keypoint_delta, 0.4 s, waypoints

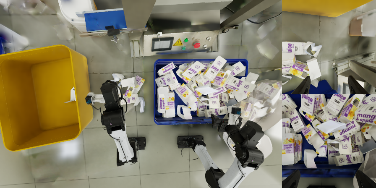R 485 749 -203, -1 89 45, 100 0 1, 95. L -116 756 -47, -24 88 42, -6 -44 89, 65. Camera 1063, 6 99 -11, 100 -6 0

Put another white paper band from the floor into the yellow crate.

R500500500 L517573528543543460573505442
